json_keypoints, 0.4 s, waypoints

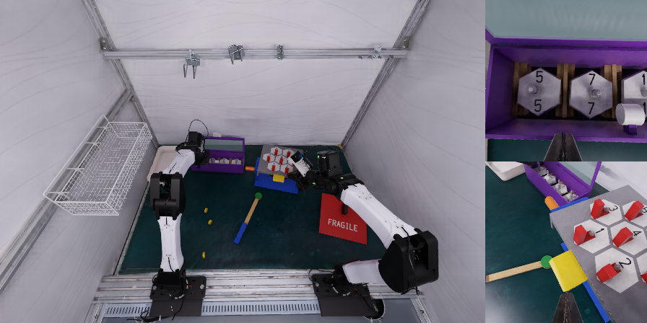R 361 -141 228, 55 60 -58, 74 -68 0, 0. L 567 269 104, 55 -4 -83, -6 -100 0, 0. Camera -133 64 887, 66 -1 -75, -2 -100 0
{"right": {"points": [294.9, -212.6, 298.3, 353.2, -133.8, 228.3, 368.2, -147.6, 228.3]}, "left": {"points": [500.5, 273.7, 203.4, 566.2, 259.3, 103.5, 567.5, 279.2, 103.5]}}

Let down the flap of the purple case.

{"right": {"points": [295.1, -212.4, 298.6, 353.4, -133.8, 228.5, 368.3, -147.4, 228.4]}, "left": {"points": [511.9, 274.4, 180.0, 576.2, 257.8, 79.5, 578.1, 278.1, 79.5]}}
